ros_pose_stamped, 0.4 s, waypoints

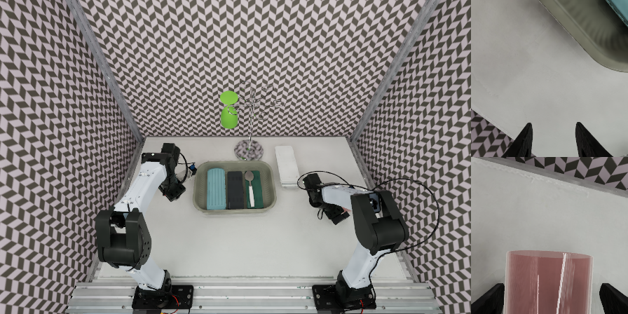R 318 -374 30, 17 -72 -67, -96 -29 6, 92. L 327 303 129, 12 9 -99, -69 -71 -15, 42. Camera -117 57 897, 63 0 -77, 0 -100 0
right_pose: {position: {x: 0.3182, y: -0.3739, z: 0.0304}, orientation: {x: 0.742, y: -0.534, z: 0.307, w: 0.265}}
right_gripper: {position: 0.0921}
left_pose: {position: {x: 0.3268, y: 0.3027, z: 0.1285}, orientation: {x: -0.923, y: 0.376, z: -0.041, w: 0.066}}
left_gripper: {position: 0.0418}

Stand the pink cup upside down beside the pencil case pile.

right_pose: {position: {x: 0.3233, y: -0.3810, z: 0.0389}, orientation: {x: 0.654, y: -0.494, z: 0.452, w: 0.353}}
right_gripper: {position: 0.0922}
left_pose: {position: {x: 0.3268, y: 0.3027, z: 0.1285}, orientation: {x: -0.923, y: 0.376, z: -0.041, w: 0.065}}
left_gripper: {position: 0.0415}
